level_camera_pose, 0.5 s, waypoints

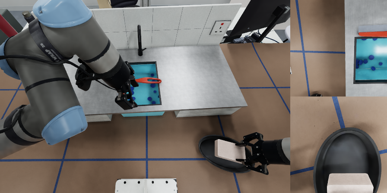R 382 604 67, -32 94 9, -27 0 -96, 58. L -37 409 231, 34 94 0, 0 0 100, 80. Camera 700, -1 87 49, 100 1 0
R595651267468594509473500404058 L491602308534594500500500600080

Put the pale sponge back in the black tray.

R595660267467594509473500404019
